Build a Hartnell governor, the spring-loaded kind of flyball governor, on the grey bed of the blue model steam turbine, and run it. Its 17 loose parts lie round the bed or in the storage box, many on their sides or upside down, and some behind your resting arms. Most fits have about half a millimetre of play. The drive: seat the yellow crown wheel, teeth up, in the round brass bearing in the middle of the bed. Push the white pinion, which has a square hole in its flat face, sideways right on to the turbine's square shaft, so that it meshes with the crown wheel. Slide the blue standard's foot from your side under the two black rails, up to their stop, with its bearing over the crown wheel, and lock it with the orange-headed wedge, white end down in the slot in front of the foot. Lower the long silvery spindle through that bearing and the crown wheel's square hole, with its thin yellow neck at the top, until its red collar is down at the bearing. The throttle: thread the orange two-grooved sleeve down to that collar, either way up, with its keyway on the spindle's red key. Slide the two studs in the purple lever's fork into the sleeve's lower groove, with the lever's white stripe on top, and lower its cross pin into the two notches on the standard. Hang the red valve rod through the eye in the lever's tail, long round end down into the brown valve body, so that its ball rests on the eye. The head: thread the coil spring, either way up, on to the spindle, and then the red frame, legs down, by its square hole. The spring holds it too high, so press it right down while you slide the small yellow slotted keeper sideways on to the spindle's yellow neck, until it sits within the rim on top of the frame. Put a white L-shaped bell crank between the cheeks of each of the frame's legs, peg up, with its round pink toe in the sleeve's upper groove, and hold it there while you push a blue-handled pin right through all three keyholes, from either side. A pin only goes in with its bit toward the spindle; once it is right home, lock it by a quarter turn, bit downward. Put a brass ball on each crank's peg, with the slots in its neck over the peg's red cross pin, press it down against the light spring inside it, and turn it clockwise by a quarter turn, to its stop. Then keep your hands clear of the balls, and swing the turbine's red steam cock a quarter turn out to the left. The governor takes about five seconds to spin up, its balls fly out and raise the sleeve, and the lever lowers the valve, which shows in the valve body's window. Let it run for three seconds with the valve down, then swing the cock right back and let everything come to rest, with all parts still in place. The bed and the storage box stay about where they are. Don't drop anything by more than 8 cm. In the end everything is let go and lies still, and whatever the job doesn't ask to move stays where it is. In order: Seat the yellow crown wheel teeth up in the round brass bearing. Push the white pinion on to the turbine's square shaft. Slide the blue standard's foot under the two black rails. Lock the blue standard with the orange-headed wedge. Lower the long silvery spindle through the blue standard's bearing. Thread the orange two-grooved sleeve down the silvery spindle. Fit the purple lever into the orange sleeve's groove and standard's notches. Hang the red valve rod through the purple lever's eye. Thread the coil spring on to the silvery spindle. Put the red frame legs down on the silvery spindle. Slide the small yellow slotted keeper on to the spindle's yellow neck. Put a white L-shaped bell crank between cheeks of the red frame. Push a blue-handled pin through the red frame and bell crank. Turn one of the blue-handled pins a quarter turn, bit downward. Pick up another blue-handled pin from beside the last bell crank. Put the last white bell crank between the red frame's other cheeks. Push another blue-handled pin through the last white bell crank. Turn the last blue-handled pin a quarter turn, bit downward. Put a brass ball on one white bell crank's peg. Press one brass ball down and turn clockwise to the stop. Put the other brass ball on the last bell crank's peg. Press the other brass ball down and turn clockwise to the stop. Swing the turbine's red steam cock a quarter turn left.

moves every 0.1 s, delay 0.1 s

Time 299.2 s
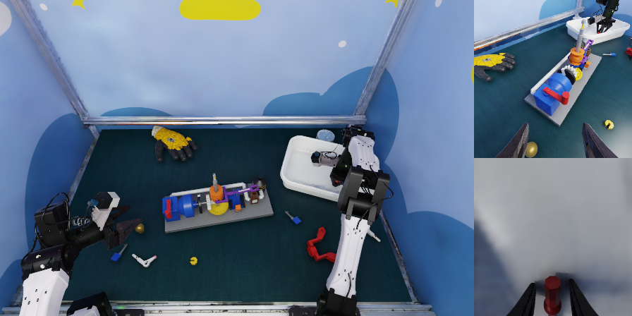C550 R595719404495600503546500589032 L428672342564540566572499430055

R498500502
R498499502
hold
hold
